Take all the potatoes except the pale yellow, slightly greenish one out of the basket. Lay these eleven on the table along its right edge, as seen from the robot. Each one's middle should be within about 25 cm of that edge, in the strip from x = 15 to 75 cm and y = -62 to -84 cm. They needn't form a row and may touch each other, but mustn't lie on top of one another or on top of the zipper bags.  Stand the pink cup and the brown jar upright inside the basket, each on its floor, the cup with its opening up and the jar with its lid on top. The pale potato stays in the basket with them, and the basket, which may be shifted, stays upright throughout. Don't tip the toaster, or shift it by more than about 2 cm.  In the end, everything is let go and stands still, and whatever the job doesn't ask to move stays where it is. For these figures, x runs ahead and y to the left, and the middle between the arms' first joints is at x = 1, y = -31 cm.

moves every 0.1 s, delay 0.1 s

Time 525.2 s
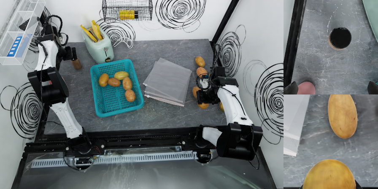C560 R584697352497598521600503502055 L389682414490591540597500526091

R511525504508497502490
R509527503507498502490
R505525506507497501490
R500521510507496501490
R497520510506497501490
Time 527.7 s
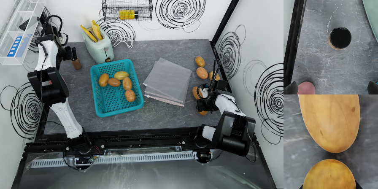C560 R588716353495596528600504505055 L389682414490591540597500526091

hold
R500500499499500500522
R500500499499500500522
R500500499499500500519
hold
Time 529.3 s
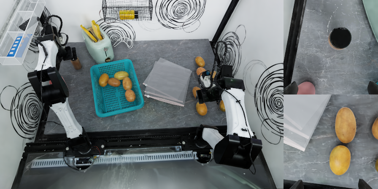C560 R575684353490595530597503525075 L389682414490591540597500526091

R473489506500499499500
R472490512502499498500
R465491516503496497500
R474492516504498498500
R474491521506499498500
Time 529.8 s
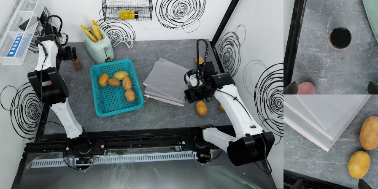C560 R561682353487595527593503536075 L389682414490591540597500526091

R471491524507498499500
R463490526508494499500
R471491525508497500500
R470491525509496500500
R467491526509495500500
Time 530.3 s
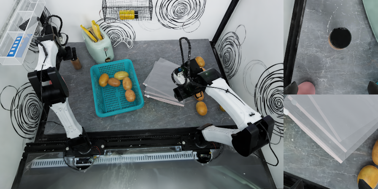C560 R550682357485595528589501545075 L389682414490591540597500526091

R459491528509492500500
R467491526509495500500
R466492526509495501500
R464492526509494501500
R457492528509491502500
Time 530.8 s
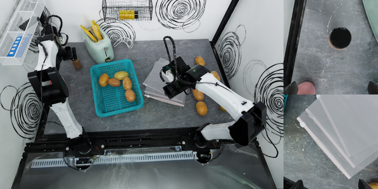C560 R535682362482594530583498556075 L389682414490591540597500526091

R465492526509493502500
R464492525509493502500
R461492525509491502500
R454493527510489502500
R463495524509491502500
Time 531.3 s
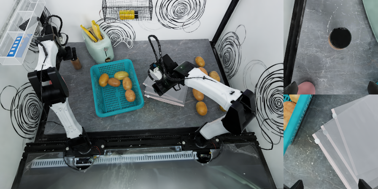C560 R520682368476592531575497566075 L389682414490591540597500526091

R462495523508491502500
R460495524508491503500
R452495526509489503500
R460496521508491503500
R459497520507491503500
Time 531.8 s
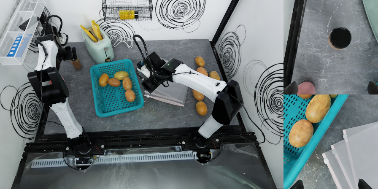C560 R506683373471590532566494575075 L389682414490591540597500526091

R457497521507491504500
R450498523507490504500
R458499519506491504500
R458500517505491504500
R456500517505492504500
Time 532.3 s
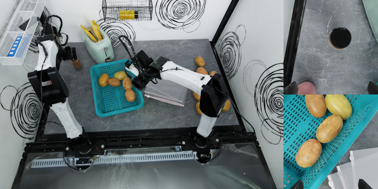C560 R493685378467589532557492582075 L389682414490591540597500526091

R450500519505491505500
R456501516505492504500
R463502513504493504500
R468501512504495504500
R469500512503496504500
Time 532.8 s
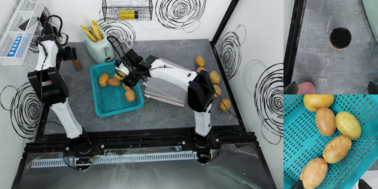C560 R480686383462587531550491586075 L389682414490591540597500526091

R471501511503496503500
R474501509503497503500
R479502506502497502500
R481502505502498502500
R482501506502498502500
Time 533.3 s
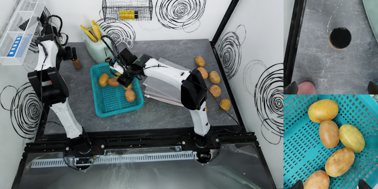C560 R473687385459586531547491588075 L389682414490591540597500526091

R483502506502498502500
R483503505501498502500
R485503504
R488502503
R491502502
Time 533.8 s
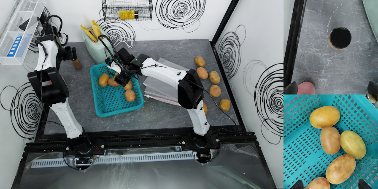C560 R469687386458585531546491588075 L389682414490591540597500526091

R492502501
R492502502
R492502502
R493502501
R496502501
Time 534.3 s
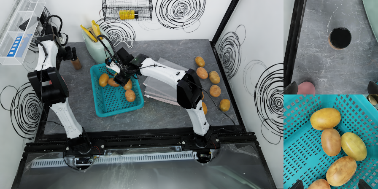C560 R468688386458585530546491589075 L389682414490591540597500526091

R497500501
R498498502
R498498502
R498498502
R499499502
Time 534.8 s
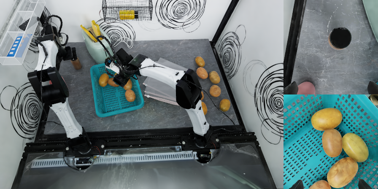C560 R467688386457585531545491589075 L389682414490591540597500526091

hold
hold
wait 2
R493513504499500497500
R486525509499500495500
R481536512498499493500
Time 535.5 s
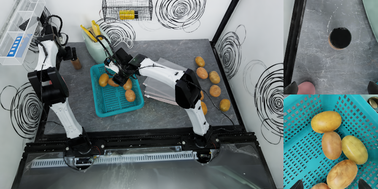C560 R463691389456584531545491589075 L389682414490591540597500526091

R490531505497500493500
R493530504497500492500
R493528506498500493500
R489529510499500494500
R495528506499501493500
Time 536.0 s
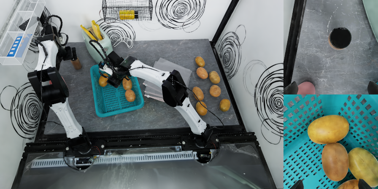C560 R456701392459587528543491590075 L389682414490591540597500526091

R500529503498501493500
R501523503499501494500
R499518504500501496500
R500517504500501497500
R502516503500501496500
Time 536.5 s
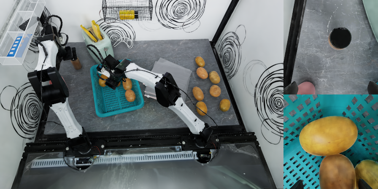C560 R453711394462589527543491590075 L389682414490591540597500526091

R501513503500501497500
R500511503
R501512502
R501513502
R501514502
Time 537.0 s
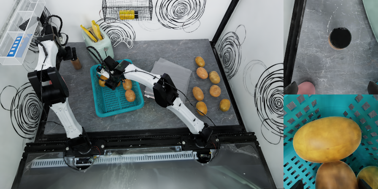C560 R452714395462589527543491590075 L389682414490591540597500526091

R503511501500501497500
R505508500500501497500
R505506500500501497500
R505506500500501497500
R505506500500501497500
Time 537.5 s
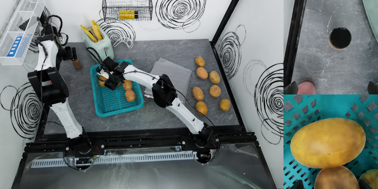C560 R451715396462589527543491590075 L389682414490591540597500526091

R505507500500501497500
R505506500
R505505499
R504505499
R504505499
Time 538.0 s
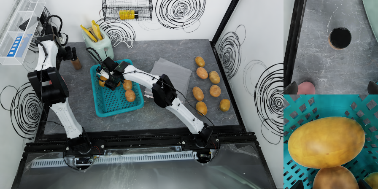C560 R451715396463589528544490589075 L389682414490591540597500526091

R504504499
R503504498
R503503499
R502501499
hold
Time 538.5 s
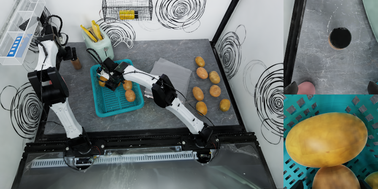C560 R452716396464589528544490589075 L389682414490591540597500526091

hold
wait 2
R501499500500500500460
R500499500500500500460
R499498500500500501461
R499497500500500501466
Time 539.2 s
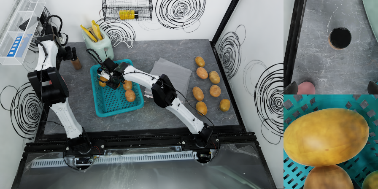C560 R453717396465590528544489589052 L389682414490591540597500526091

R499497501500500501466
R498497500500500501466
R498497500
R498497500
R499497501
R499497500
R498497500
R498497500
R499496501
R499497501
R499497501
R504474496
R510450491
R515428487502500502490
R512431491503500504490
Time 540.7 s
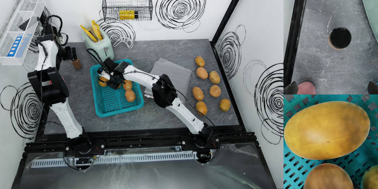C560 R455713393468591526543490590052 L389682414490591540597500526091

R512421491505500506490
R517425491504501505490
R525428488502502503490
R531432492501504502490
R535432498501506502490
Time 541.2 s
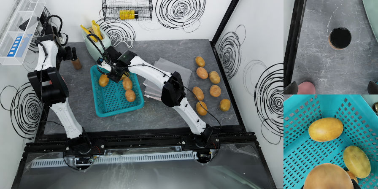C560 R461687390464589529544489589052 L389682414490591540597500526091

R540443508502507502490
R545456513501508501490
R540471511500507500490
R539481513500506500490
R539489514500506499490
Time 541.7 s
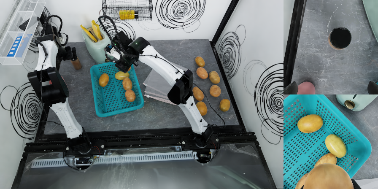C560 R475673396466588533553489584052 L389682414490591540597500526091

R541490516500506499490
R532486515502505501490
R532485515502505501490
R533486515501505501490
R536488518500506500490
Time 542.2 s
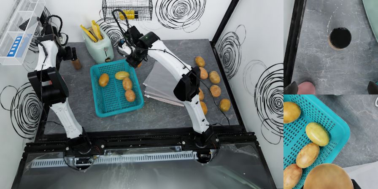C560 R489674404472590534560489579052 L389682414490591540597500526091

R531489514500505500490
R532489515500505500490
R531490516501505501490
R535492519501506501490
R529493516501505501490
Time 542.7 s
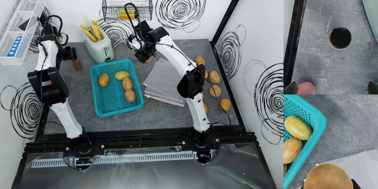C560 R502674412478591535568489573052 L389682414490591540597500526091

R531495516501506501490
R531496516500506501490
R534497519500507501490
R528497516501505501490
R529501518501506500490
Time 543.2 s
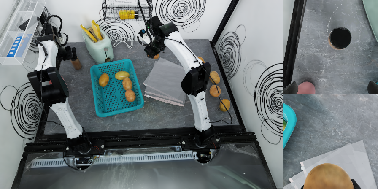C560 R518672421482591537576489564052 L389682414490591540597500526091

R529507518500506500490
R534510521499507500490
R528510519499505500490
R530513520499506500490
R530514518499506500490
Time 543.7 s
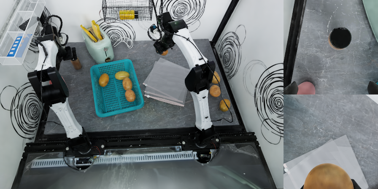C560 R530674428487591538582488556052 L389682414490591540597500526091

R533514520499507500490
R527513518500505500490
R529514520500506500490
R530516519500506500490
R533517522501506500490
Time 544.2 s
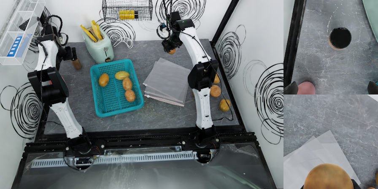C560 R542678434491592538587489549052 L389682414490591540597500526091

R528515519501505501490
R529515520503505501490
R529516521504505501490
R532519523504506501490
R527517519504505501490
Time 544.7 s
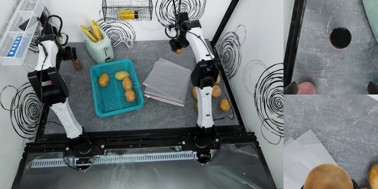C560 R555683440495592539591488540052 L389682414490591540597500526091

R528520520503504501490
R529525519502504500490
R532527521502504500490
R527524518502504501490
R528526518502504501490
